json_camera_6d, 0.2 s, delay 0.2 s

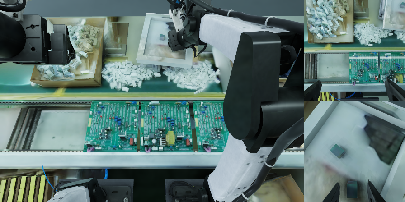R 87 -216 609, -22 -17 96, 93 -33 15, 39. L -204 -92 318, 1 -5 100, 100 0 -1, 92. Camera 556, 0 -43 -90
{"right": {"position": [0.087, -0.216, 0.609], "rotation": [-0.290, -0.929, -0.229, 0.932, -0.329, 0.153], "gripper": 0.039}, "left": {"position": [-0.204, -0.092, 0.318], "rotation": [-0.002, -0.999, -0.048, 1.000, -0.001, -0.011], "gripper": 0.092}}

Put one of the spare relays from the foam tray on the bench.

{"right": {"position": [0.087, -0.208, 0.615], "rotation": [-0.290, -0.934, -0.207, 0.932, -0.325, 0.162], "gripper": 0.037}, "left": {"position": [-0.204, -0.092, 0.318], "rotation": [-0.002, -0.999, -0.049, 1.000, -0.002, -0.011], "gripper": 0.092}}
